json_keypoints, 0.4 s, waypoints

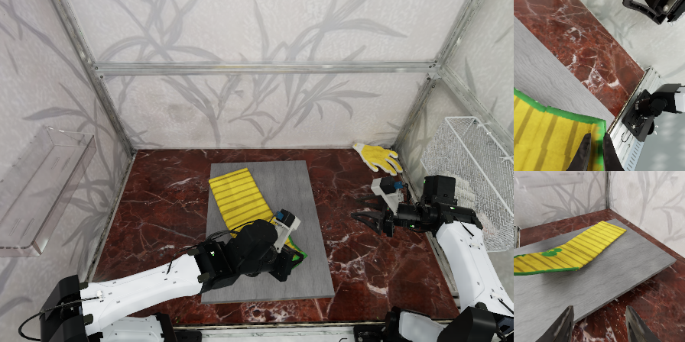R 265 -216 263, 43 83 -35, 88 -47 -2, 49. L 153 -44 227, 28 -79 -55, -69 -57 46, 12. Camera -145 65 897, 65 -2 -76, -2 -100 0
{"right": {"points": [212.8, -315.2, 305.6, 234.2, -199.3, 264.0, 295.4, -231.8, 262.8]}, "left": {"points": [119.4, 50.4, 293.3, 141.9, -52.9, 234.2, 163.7, -34.9, 219.6]}}

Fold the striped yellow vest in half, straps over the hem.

{"right": {"points": [212.8, -315.2, 305.6, 233.9, -199.2, 264.1, 295.5, -231.8, 262.9]}, "left": {"points": [124.3, 54.7, 385.8, 126.3, -53.1, 332.0, 137.0, -43.9, 317.8]}}
